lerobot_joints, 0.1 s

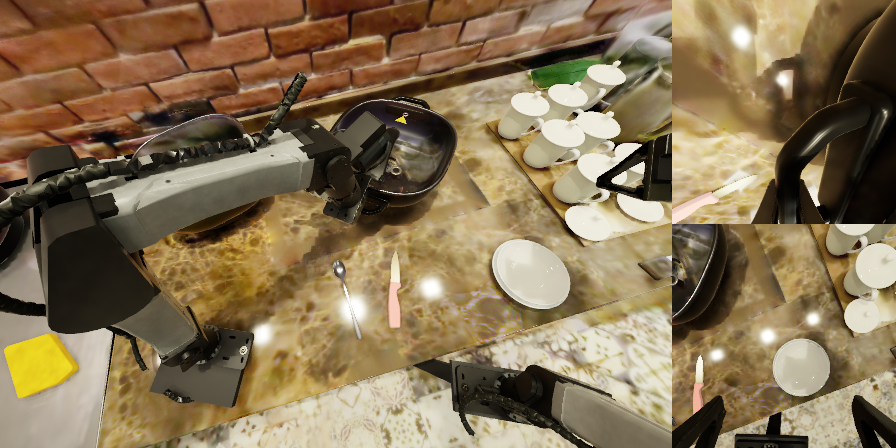R joints -12 77 97 -84 -7 -12, 276 -348 311, 45 3 -89, 3 -100 -1, 93. L joints -43 110 88 -51 -1 -113, 320 19 111, 23 -18 -96, 91 -30 28, 14. Camera 57 -1 567, 43 11 -90, 14 -99 -6
{"right_j1.pos": -12.1, "right_j2.pos": 77.3, "right_j3.pos": 97.1, "right_j4.pos": -83.6, "right_j5.pos": -6.8, "right_j6.pos": -11.7, "right_grip.pos": 100, "left_j1.pos": -42.7, "left_j2.pos": 110.2, "left_j3.pos": 88.3, "left_j4.pos": -51.0, "left_j5.pos": -1.2, "left_j6.pos": -113.5, "left_grip.pos": 15}

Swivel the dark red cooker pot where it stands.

{"right_j1.pos": -12.1, "right_j2.pos": 77.3, "right_j3.pos": 97.1, "right_j4.pos": -83.6, "right_j5.pos": -6.8, "right_j6.pos": -11.7, "right_grip.pos": 100, "left_j1.pos": -38.8, "left_j2.pos": 108.5, "left_j3.pos": 86.8, "left_j4.pos": -51.4, "left_j5.pos": 2.8, "left_j6.pos": -100.7, "left_grip.pos": 0}
